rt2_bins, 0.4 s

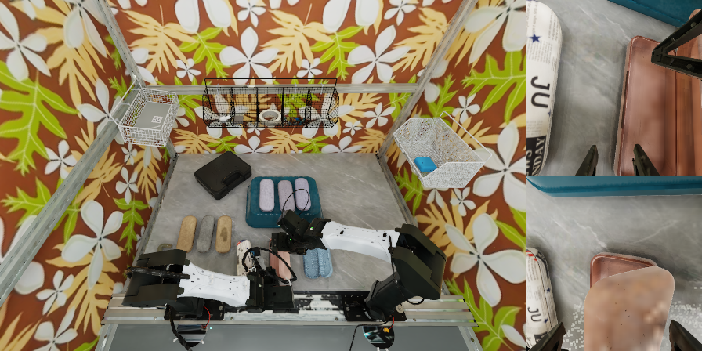R 193 2 55, 14 38 -91, 7 -92 -38, 85. L 113 61 47, 66 -13 -74, 13 -95 28, 29. Camera -117 63 864, 64 1 -77, 0 -100 -1

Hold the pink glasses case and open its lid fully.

0 128 129 124 118 128 129 38 128 128 128 127 128 129 180
